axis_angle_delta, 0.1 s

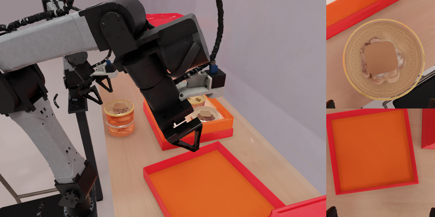R 247 -397 295, 46 0 -89, -1 -100 -1, 92. L 120 65 149, 48 -28 -83, -50 -87 0, 92. Camera 92 -737 586, 26 80 -54, 95 -30 1

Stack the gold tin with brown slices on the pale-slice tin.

right position: 0.0 0.0 0.0; gripper: 9.3
left position: 3.7 -0.7 1.4; rotation: 0.76 0.61 -0.22 1.8; gripper: 9.3
